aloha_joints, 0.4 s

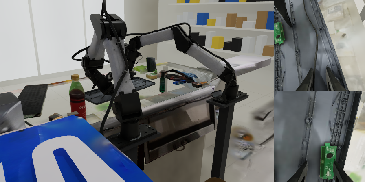R joints 30 148 133 -57 -12 -78, 476 10 28, 16 34 -93, 91 30 27, 41. L joints -10 118 69 -23 41 84, 390 123 22, 12 -69 -72, -96 10 -26, 21. Camera -574 734 425, 74 -59 -33, -62 -78 0
[-0.183, 2.055, 1.209, -0.398, 0.721, 1.461, 0.23, 0.529, 2.590, 2.325, -0.990, -0.206, -1.361, 0.45]

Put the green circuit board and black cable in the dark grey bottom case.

[-0.053, 1.845, 1.317, -0.734, 0.768, 1.639, 0.24, 0.495, 2.426, 2.374, -1.161, -0.211, -1.396, 0.46]
